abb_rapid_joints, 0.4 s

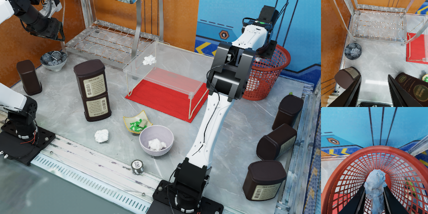R joints -4 130 122 -38 -2 0, 609 -336 176, 70 -1 -72, -4 -100 -2, 34. L joints 7 60 71 -65 1 1, 260 334 252, 58 5 -81, 8 -100 0, 57. Camera -437 -434 807, 66 32 -68, 44 -90 0
T_ROB_R: MoveAbsJ [-3.8,130.1,122.3,-38.0,-2.1,0.3], vmax, fine, tool0;
T_ROB_R: g_MoveTo 33.6;
T_ROB_L: MoveAbsJ [6.9,60.5,70.6,-64.9,1.1,1.2], vmax, fine, tool0;
T_ROB_L: g_MoveTo 56.8;

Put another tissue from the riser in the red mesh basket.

T_ROB_R: MoveAbsJ [-4.2,132.5,125.7,-35.3,-2.2,0.6], vmax, fine, tool0;
T_ROB_R: g_MoveTo 0.0;
T_ROB_L: g_MoveTo 57.4;
